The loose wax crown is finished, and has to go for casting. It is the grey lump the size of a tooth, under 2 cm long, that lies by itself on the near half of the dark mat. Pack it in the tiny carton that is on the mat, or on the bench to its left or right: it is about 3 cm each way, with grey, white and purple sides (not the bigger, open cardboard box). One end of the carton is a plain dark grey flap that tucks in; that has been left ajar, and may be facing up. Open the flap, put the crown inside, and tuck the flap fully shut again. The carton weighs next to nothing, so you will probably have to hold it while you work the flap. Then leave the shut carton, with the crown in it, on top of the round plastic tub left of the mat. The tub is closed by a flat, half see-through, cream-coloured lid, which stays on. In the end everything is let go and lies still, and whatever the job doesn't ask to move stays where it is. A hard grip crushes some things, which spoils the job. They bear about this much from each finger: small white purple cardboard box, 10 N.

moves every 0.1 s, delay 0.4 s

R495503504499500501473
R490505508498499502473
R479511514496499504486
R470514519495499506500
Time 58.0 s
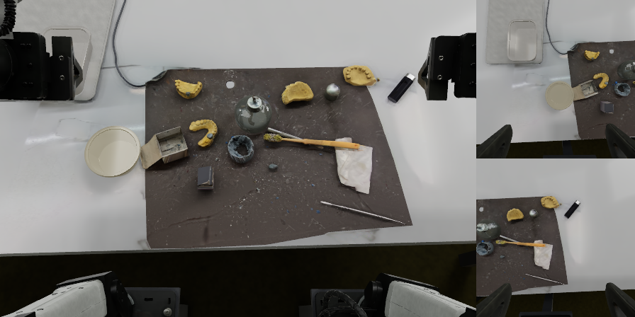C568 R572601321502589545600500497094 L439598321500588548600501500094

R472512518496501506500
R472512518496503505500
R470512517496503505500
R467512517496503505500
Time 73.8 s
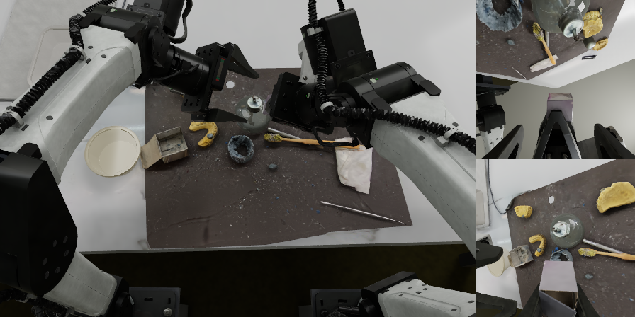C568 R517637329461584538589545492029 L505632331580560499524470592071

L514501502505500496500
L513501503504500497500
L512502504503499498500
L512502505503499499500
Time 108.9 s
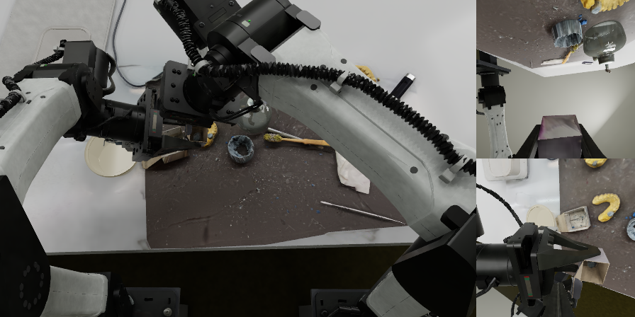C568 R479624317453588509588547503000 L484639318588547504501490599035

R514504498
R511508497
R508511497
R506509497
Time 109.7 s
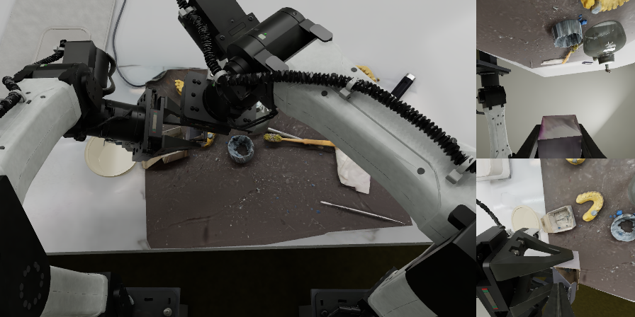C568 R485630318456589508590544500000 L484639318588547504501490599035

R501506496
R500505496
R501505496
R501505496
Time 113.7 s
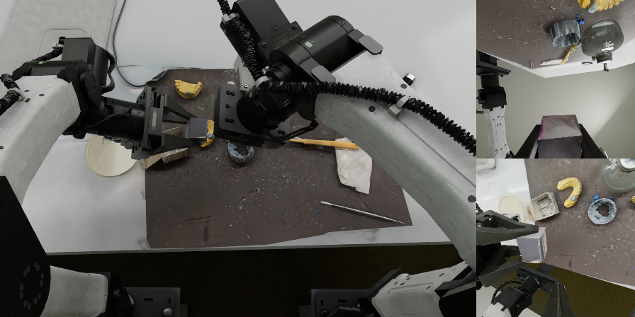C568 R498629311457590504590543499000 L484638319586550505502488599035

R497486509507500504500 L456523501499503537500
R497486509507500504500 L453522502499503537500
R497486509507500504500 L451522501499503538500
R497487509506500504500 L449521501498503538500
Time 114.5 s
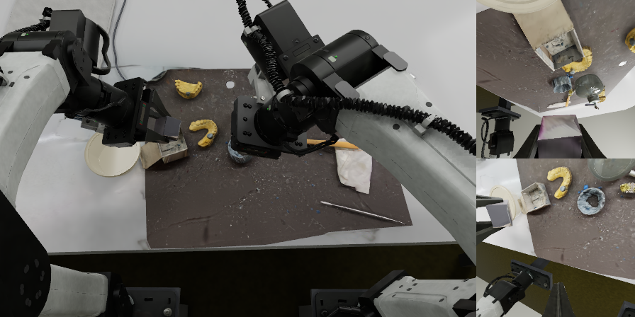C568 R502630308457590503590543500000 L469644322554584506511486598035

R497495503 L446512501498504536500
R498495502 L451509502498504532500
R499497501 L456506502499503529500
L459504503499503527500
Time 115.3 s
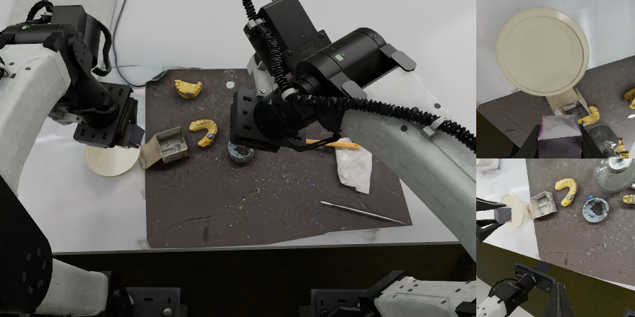C568 R501628310454589508589546502000 L451650322514599502520495598035

L471499505500502519500
L470499505500502520500
L471499505500502519500
L473499505500502518500
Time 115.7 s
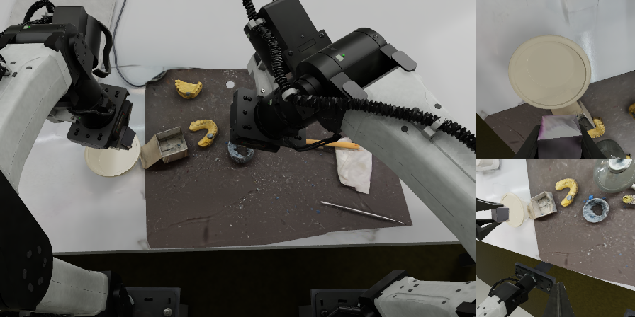C568 R501627310454589508589546502000 L447651322505600501522498598035

L476498506500502516500
L478498506500502515500
L479498506500502514500
L479497506501502514500
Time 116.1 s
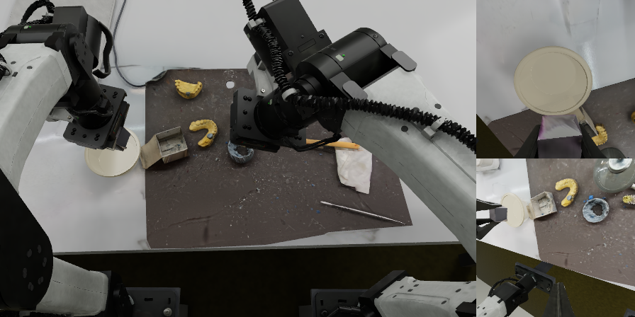C568 R501627310454589508589546502000 L444651322500600501523499597035

L480497505501501513500
L483497504501501512500
L486497503501500510500
L489498502501500508500
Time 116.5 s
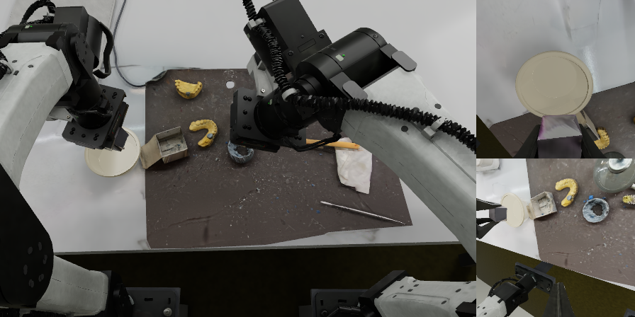C568 R501627310454589508589546502000 L443651322497600500523501597035

L492499501500500505500
L495500500500500503500
L498500500
hold
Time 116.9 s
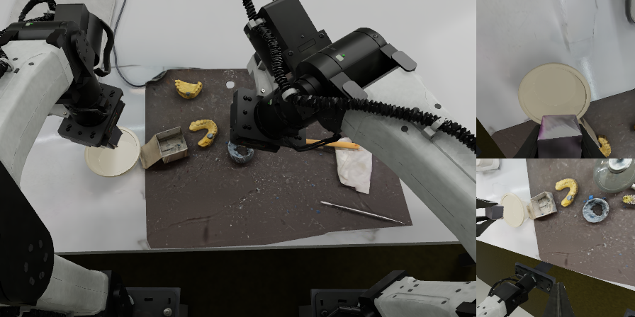C568 R501627310454589508589546502000 L440651323490600501525502597035

hold
hold
hold
L501505506503500499500
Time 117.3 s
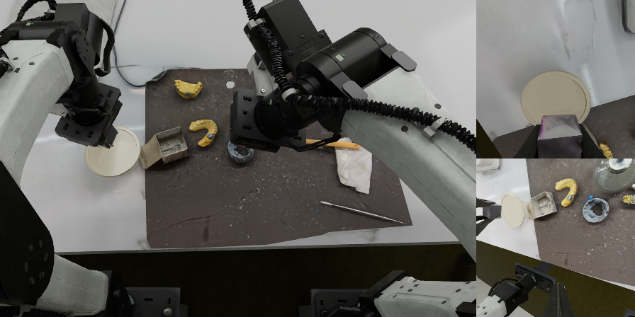C568 R501627310454589508589546502000 L439650323486599501525503597035

L501509511505499499500
L501517510504500499500
L501524504
L501525498
L501523494
L501518494
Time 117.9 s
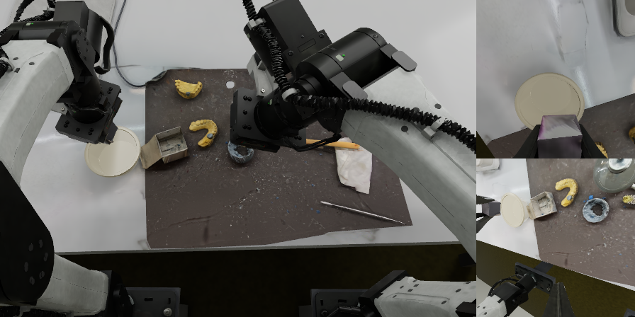C568 R501627310454589508589546502000 L438651326486599505525499597035

L500517492498499499500
L500516491497499499500
L501515491496499499500
L501515488495499499500
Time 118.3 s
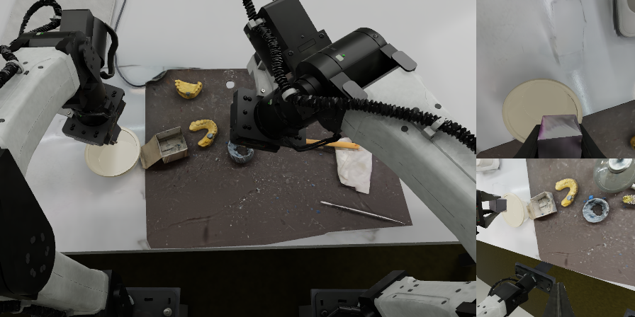C568 R501627310454589508589546502000 L438656327486599506525498597035

L501514486494499499500
L501511486495499499500
L501510488496499499500
L501509488496499499500
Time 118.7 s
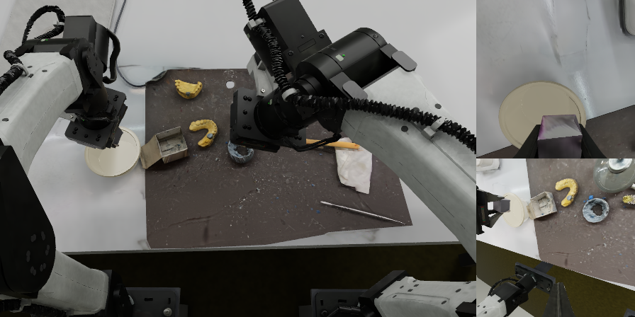C568 R501627310454589508589546502000 L438658327486599506525498597035

L501509489496499499500
L501508490496499499500
L501508490496499499500
L501507491497499499500
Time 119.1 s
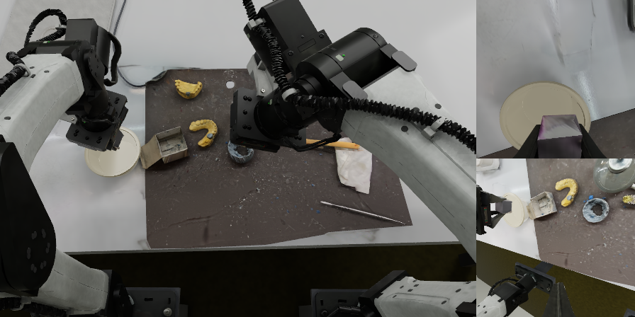C568 R501627310454589508589546502000 L438659326486599504525499597035

L500505493
L500502496
L501502496
L501502496
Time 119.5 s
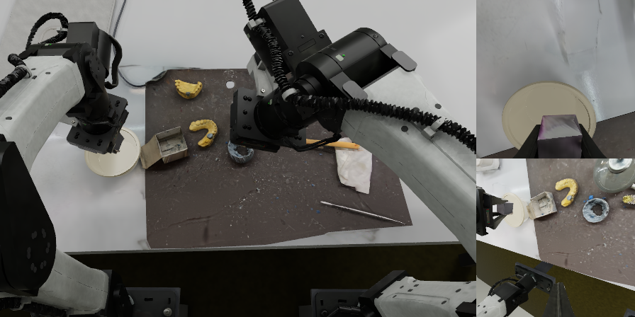C568 R501627310454589508589546502000 L438661325486599502525501597035

L501501496
L501501497499500499540
L501501497499500499540
L501500499499500499521
L501498501
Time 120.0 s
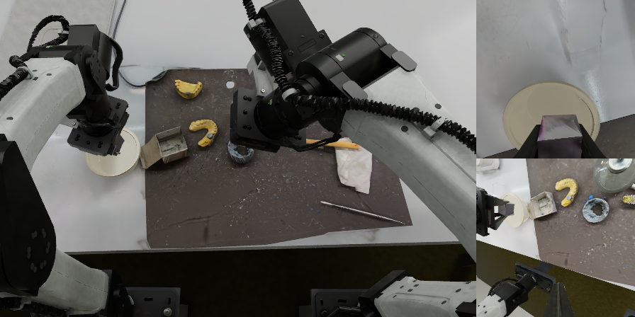C568 R501627310454589508589546502000 L438661324486599502525501597035

L501498501
L501498501
L501496498499500500500
L501494494497500500500
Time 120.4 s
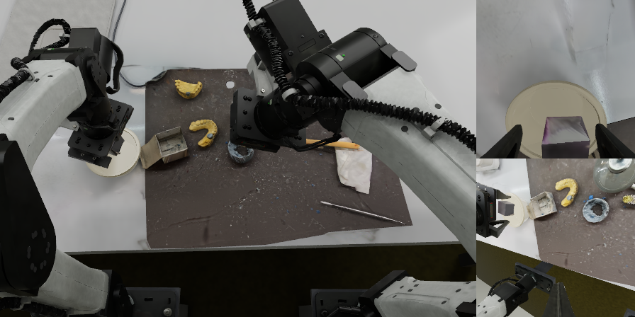C568 R501627310454589508589546502000 L439662323486599501525503597074

L501490493497500500500
L501485493497500500500
L502480494497500500500
L502476496
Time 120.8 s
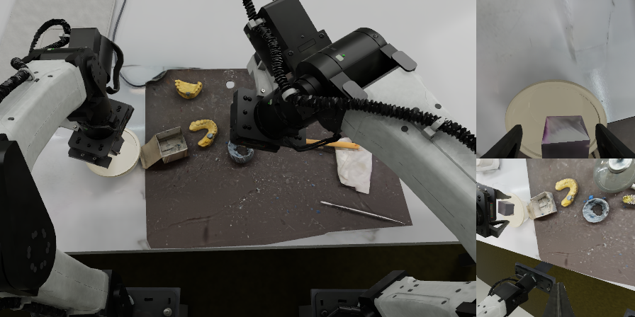C568 R501627310454589508589546502000 L439662323487599500525503597074

L503470498
L504465497
L505455501
L505448503504500500500
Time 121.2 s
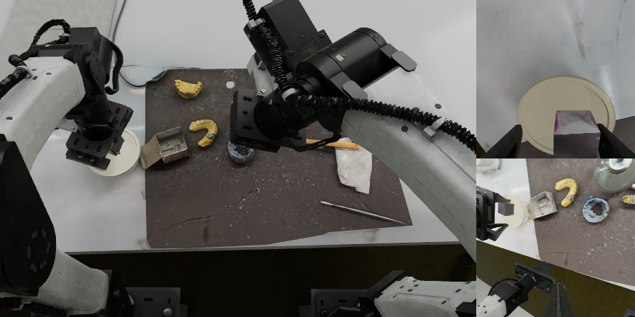C568 R501627310454589508589546502000 L439660321487599496525507597074

L504451505506499500500
L503459503506499500500
L503472499504499500500
L503481498503500500500
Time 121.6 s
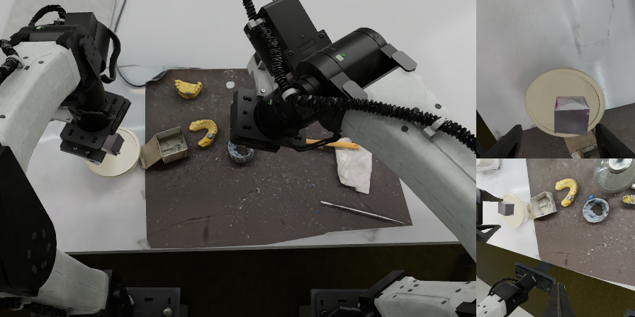C568 R501627310454589508589546502000 L439653322487599495525509596074

L503485497503500500500
L502486499504500500500
L502486500505500500500
L502486500505500500500
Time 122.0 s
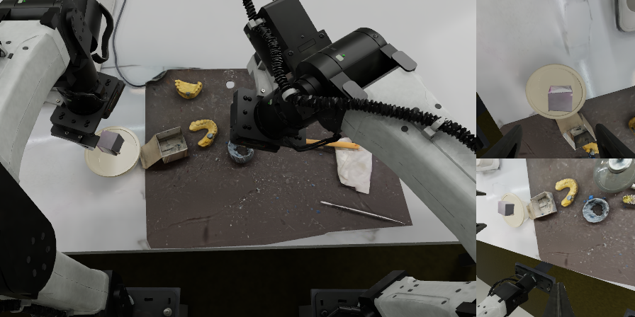C568 R501627310454589508589546502000 L440644324487599497524506597074

L502487501504500500500
L501491501
L500496501
hold
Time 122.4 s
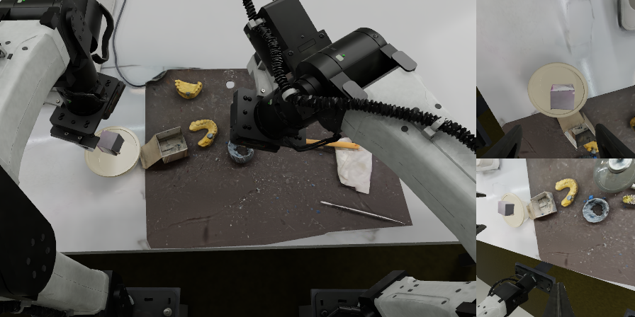C568 R501627310454589508589546502000 L440643323487599498524505597074

hold
hold
hold
R500500500499500500540
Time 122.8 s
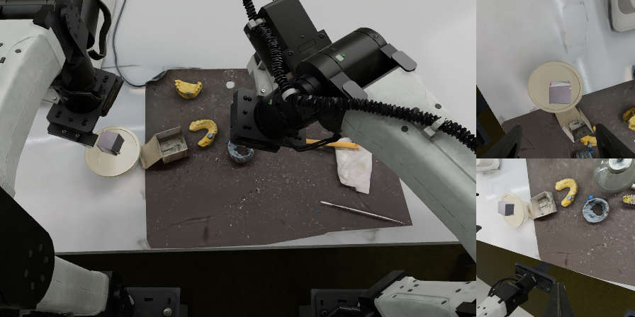C568 R501627310454589508589546502000 L440640323487599501524503597074

R500500500499500500540
R500500500500500500540
R500500500500500500521
R499500500500500500512
R499499500
R500499500
R500500501
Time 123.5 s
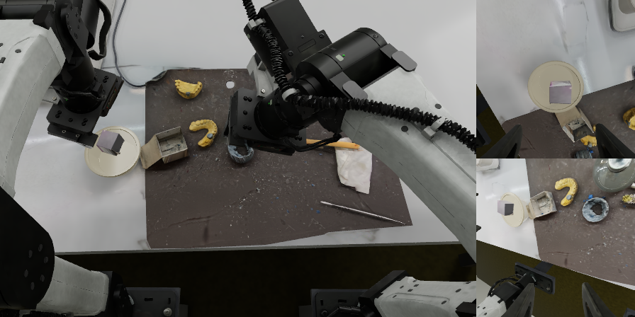C568 R501628310454589508589546502053 L440640323487599500524503597074

hold
hold
hold
hold
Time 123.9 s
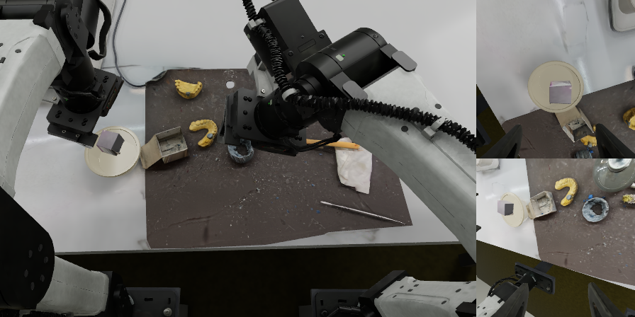C568 R501628310454589508589546502060 L440640323487599500524503597074

hold
hold
hold
hold
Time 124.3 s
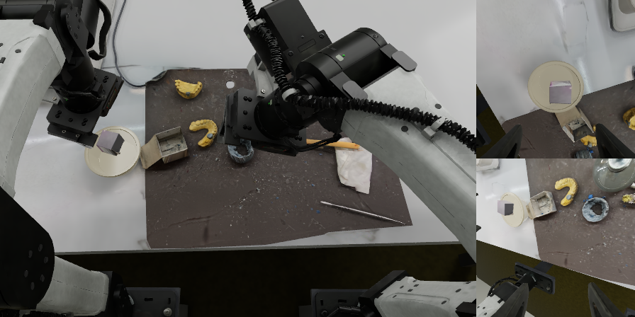C568 R501628310454589508589546502060 L440640323487599501524503597074

hold
hold
hold
hold
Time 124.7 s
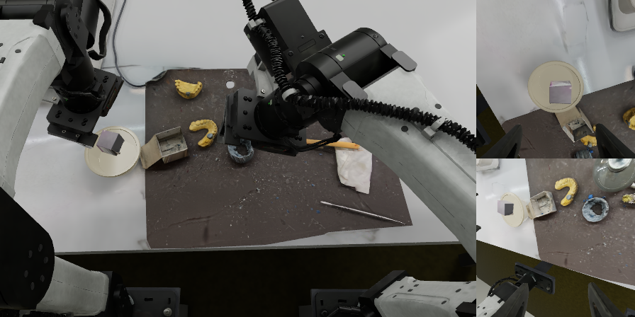C568 R501628310454589508589546502060 L440640323487599501524503597074

hold
hold
hold
hold
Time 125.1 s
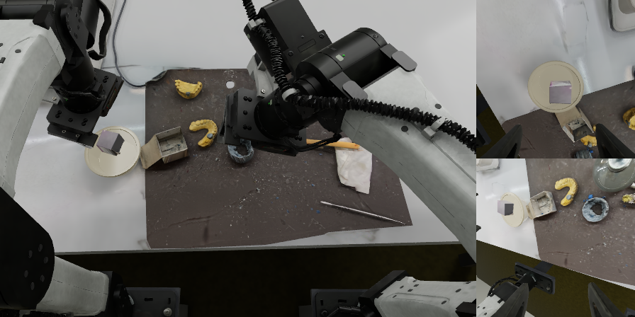C568 R501628310454589508589546502060 L440640323487599501524503597074

done
